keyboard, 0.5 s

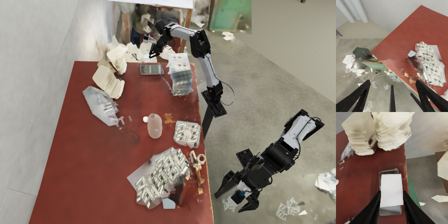R -120 948 1036, -67 71 -22, -2 28 96, 46. L 234 801 108, -53 72 -45, -65 1 76, 94. Camera 1079, 0 85 52, 100 0 0

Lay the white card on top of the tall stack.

R> d71 r101 s54 i3 l1 x4
